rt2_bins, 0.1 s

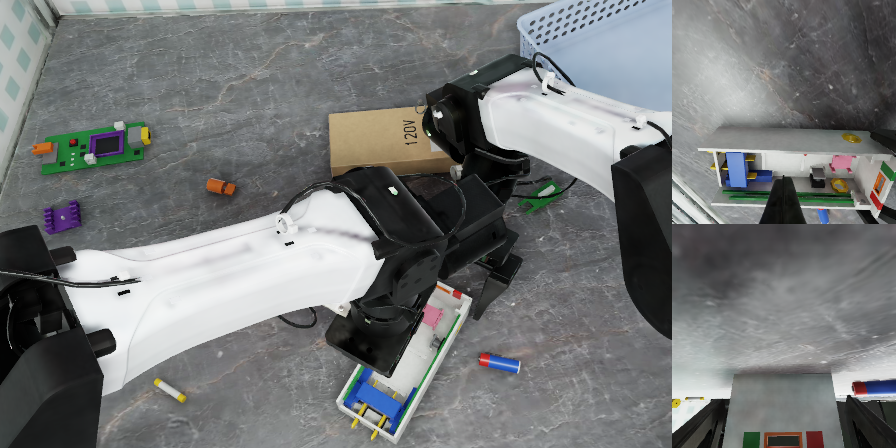R 278 -39 32, -52 27 -81, -47 -88 1, 87. L 205 29 81, 3 7 -100, 89 -45 0, 0. Camera -1 5 713, 47 11 -88, 6 -99 -9

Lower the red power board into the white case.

0 128 128 128 128 128 128 42 128 128 128 128 128 128 255
